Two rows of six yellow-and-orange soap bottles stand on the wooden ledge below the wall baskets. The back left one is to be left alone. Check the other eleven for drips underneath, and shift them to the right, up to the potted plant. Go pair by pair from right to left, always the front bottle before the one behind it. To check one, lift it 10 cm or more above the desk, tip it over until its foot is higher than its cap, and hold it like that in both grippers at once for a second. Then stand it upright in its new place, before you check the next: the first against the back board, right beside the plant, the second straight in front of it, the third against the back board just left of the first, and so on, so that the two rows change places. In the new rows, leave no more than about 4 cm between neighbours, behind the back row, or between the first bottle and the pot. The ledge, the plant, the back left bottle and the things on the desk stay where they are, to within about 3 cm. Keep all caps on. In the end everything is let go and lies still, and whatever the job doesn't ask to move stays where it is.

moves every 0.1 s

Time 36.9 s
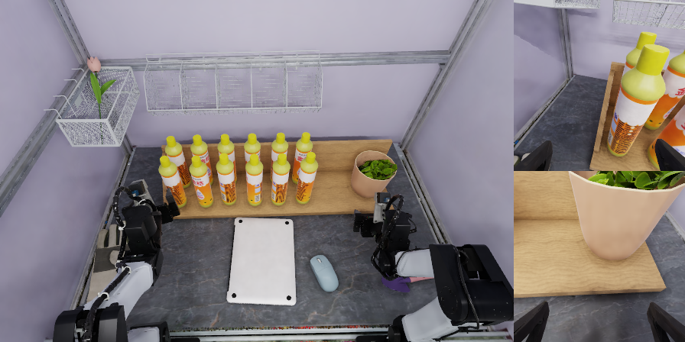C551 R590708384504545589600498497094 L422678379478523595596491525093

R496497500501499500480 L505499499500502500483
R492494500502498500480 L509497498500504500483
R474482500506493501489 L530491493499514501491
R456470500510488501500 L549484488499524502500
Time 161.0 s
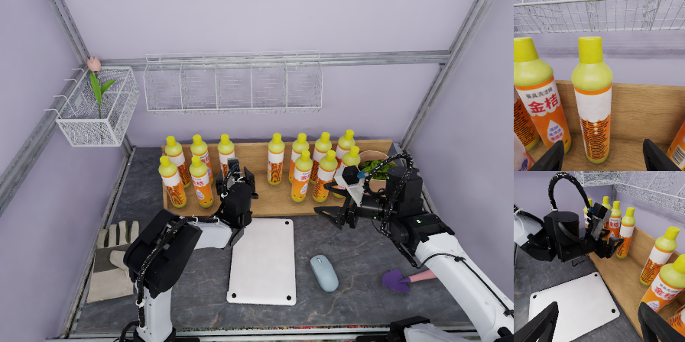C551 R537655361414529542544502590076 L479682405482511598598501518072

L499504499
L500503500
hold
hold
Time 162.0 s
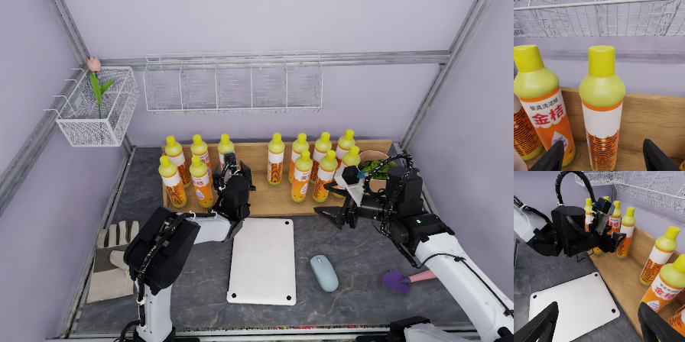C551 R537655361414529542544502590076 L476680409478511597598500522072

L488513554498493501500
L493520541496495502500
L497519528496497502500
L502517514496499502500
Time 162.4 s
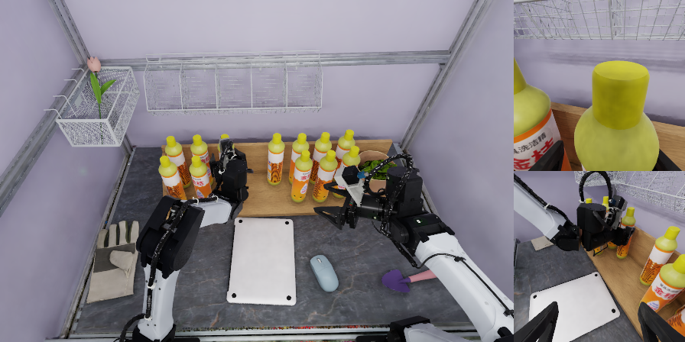C551 R537655361414529542544502590076 L471680423470511595595500530072

L505514509497500501500
L505513506
L505513506
L505513506
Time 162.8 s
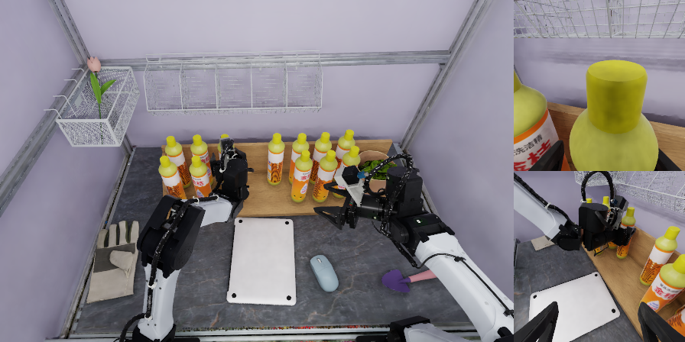C551 R537655361414529542544502590076 L471680424470511595595500530072

L505512506
L504511504498501501460
L503507502499501501460
L503502501500501500460
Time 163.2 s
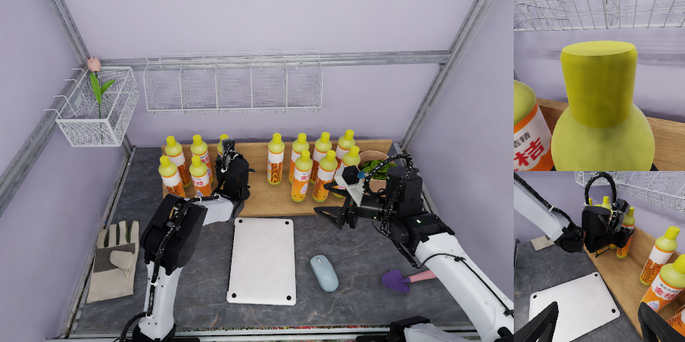C551 R537655361414529542544502590076 L472683425471513595596501529046

L502501501500500501460
L501499500500500501460
L501497500501500501460
L500481500502500501490
L500466500504500501490
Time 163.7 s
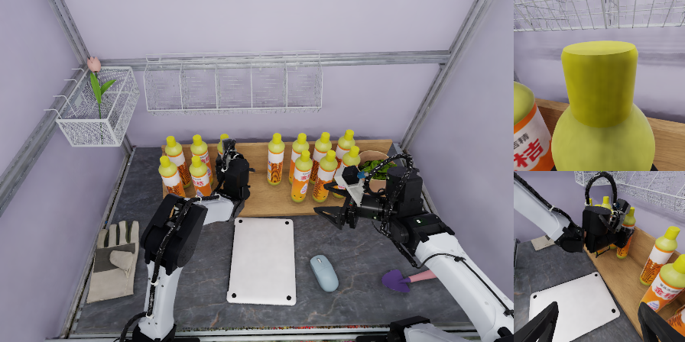C551 R537655361414529542544502590076 L472683425471513595596502529046

L500457499504500501490
L500449498505500501490
L502450485506500498490
L505450473508500496490
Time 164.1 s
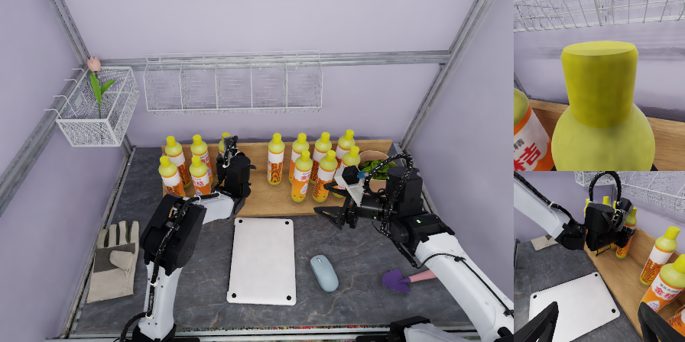C551 R537655361414529542544502590076 L472683425471517594596506528046

L514450451512506481490
L523449435516512467490
L533448425516522447490
L541446426514530432490
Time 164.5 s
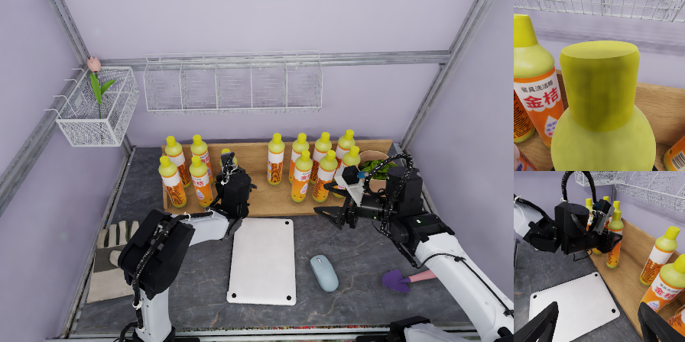C551 R537655361414529542544502590076 L478683405486523596597484517046

L545445428508533422490
L549444429502534417490
L545442433498523416490
L541442436494513416490
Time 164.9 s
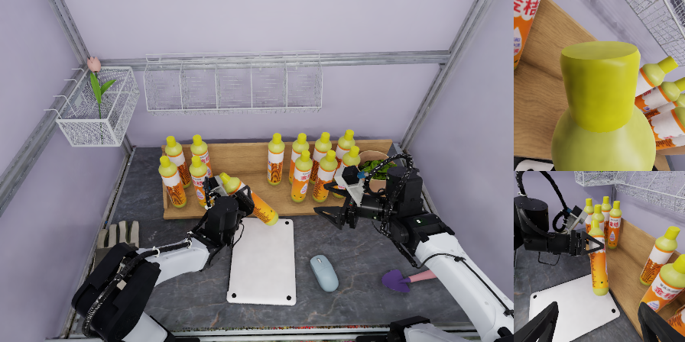C551 R537655361414529542544502590076 L489682383526529592568427504046

L530444454491502418490
L517446471488494419490
L505448489490490429490
L498449497493489438490
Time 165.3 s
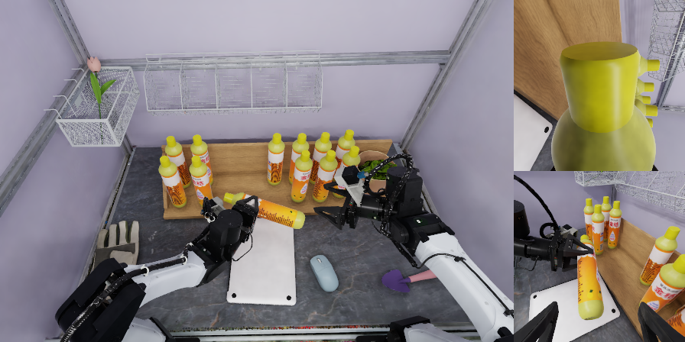C551 R537655361414529542544502590076 L496681373538529588515404525046

L497449499500491453490
L496448499506494465490
L497447500510496475490
L497447500512497480490
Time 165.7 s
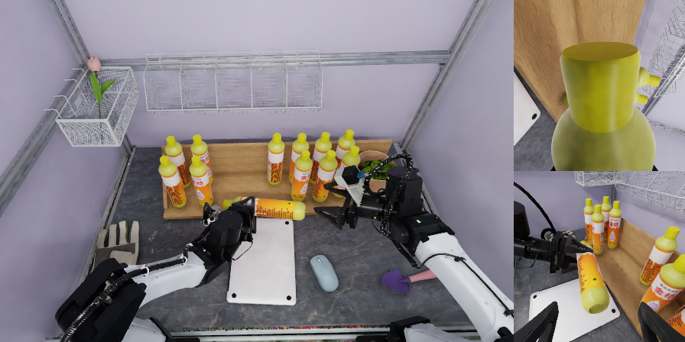C551 R537655361414529542544502590076 L496682373538530588494406534046

L498445500514497482490
L498444500515498483490
L498447501515498485490
L500453501514499487490
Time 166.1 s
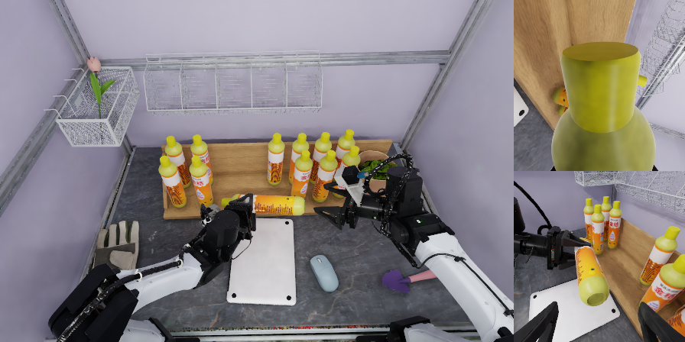C551 R537655361414529542544502590076 L495676372538524589486406531046

L501463502512499490490
L502474502509500492490
L502483501506500495490
L503487501504501496490
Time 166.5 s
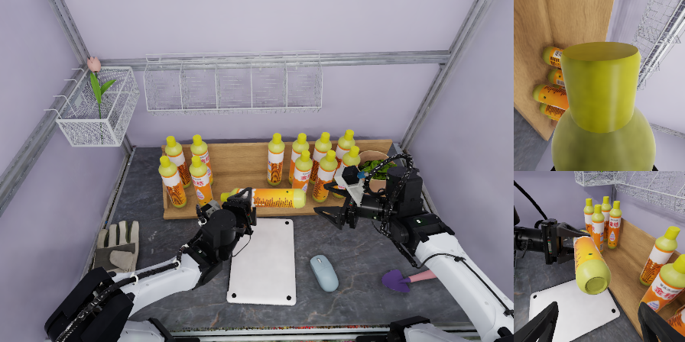C551 R537655361414529542544502590076 L495670373538516591481405525046

L502492500503501498490
L502495500
L502497500
hold
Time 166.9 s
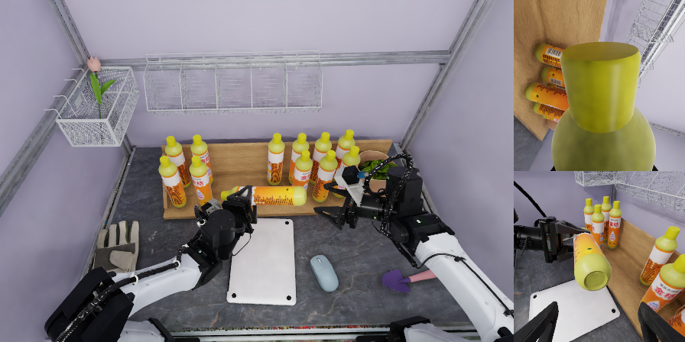C551 R537655361414529542544502590076 L495668373538512592478405522046

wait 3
R497500502500499500500
R493499504500497500500
R476502509500492501500
R460504514501487501500
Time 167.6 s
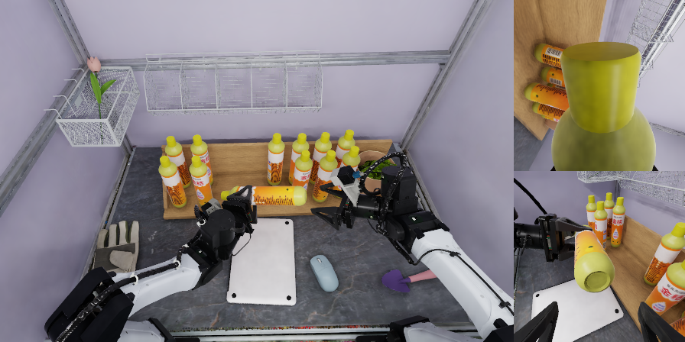C551 R533658361412531537540505592076 L495668373538512592478405522046

R448503516503484501500
R446500516506483502500
R460494512507487503500
R473490510508491503500
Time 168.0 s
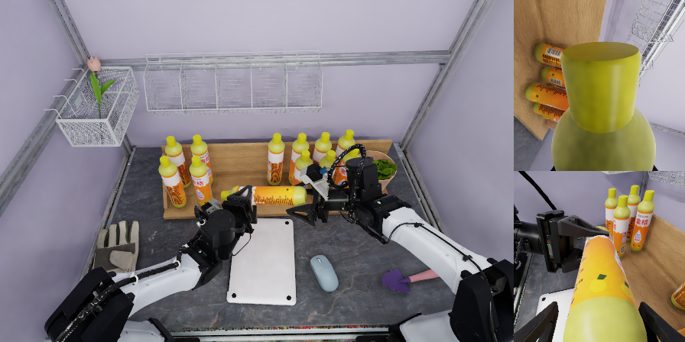C551 R518663364408532521525508596076 L495668373538512592478405522046

R487487507508495503460
R492486506508497503460
R495488504507498502476
R495488503506498502491
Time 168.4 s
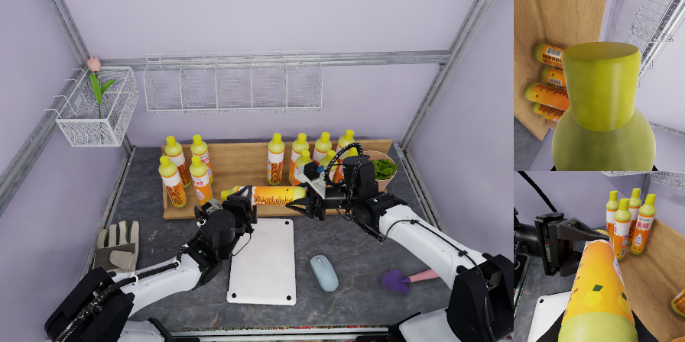C551 R517663365407531521524507597042 L495668373538512592478405522046

R495488503506498502492
R495488503506498502492
R495489503506498502492
R495489502506498502490
R496489502505498502490
